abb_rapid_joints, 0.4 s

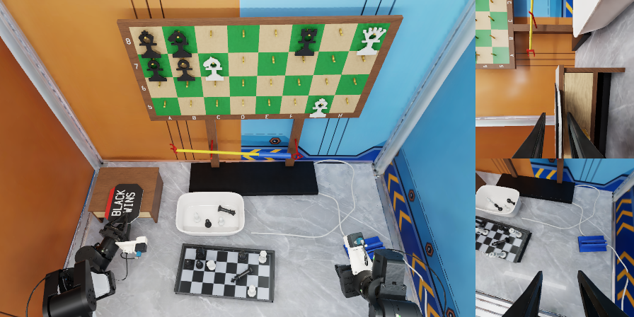R joints -7 58 67 -61 -11 -15, 261 -296 257, 62 14 -77, 22 -98 1, 49. L joints 22 120 39 82 42 90, 456 371 117, 94 -33 -1, -1 0 -100, 32. Camera 4 -18 1129, 57 1 -82, 1 -100 -1
T_ROB_R: MoveAbsJ [-6.6,57.9,67.3,-61.3,-11.5,-14.7], vmax, fine, tool0;
T_ROB_R: g_MoveTo 48.9;
T_ROB_L: MoveAbsJ [22.3,119.6,38.5,81.9,42.0,89.7], vmax, fine, tool0;
T_ROB_L: g_MoveTo 31.7;

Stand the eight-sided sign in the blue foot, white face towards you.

T_ROB_R: g_MoveTo 48.1;
T_ROB_L: MoveAbsJ [22.0,120.1,39.2,81.6,41.7,89.7], vmax, fine, tool0;
T_ROB_L: g_MoveTo 30.6;
